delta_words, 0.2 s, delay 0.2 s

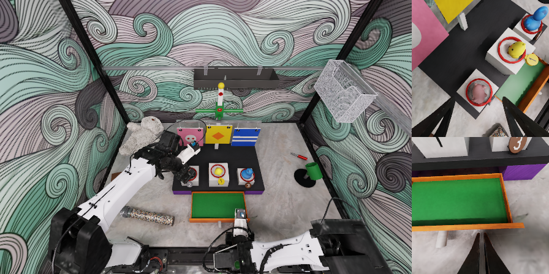R 121 761 171, 0 68 73, 100 3 -3, 10. L -76 628 362, 41 85 33, 65 -1 -76, 80. Camera 792, 0 76 65, 100 0 0

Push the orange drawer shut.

R right 4 up 1 away 60 tipaway 3 ccw 1 tipright 2 close 1 L right 1 up 3 tipaway 0 open 1
